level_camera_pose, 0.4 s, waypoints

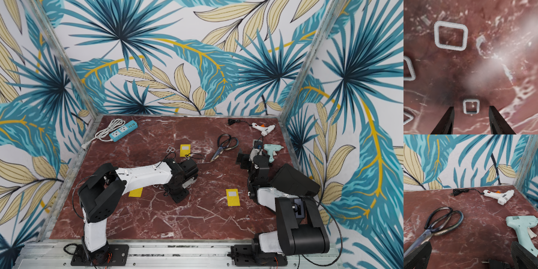R 245 749 512, 8 28 96, 100 2 -8, 92. L -90 863 339, 0 100 0, 69 0 -73, 39. Camera 882, 2 77 63, 100 -2 0
R561687378508528596600502492092 L477716335500600500569500427039

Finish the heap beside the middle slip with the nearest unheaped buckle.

L477718334498600498568500427040
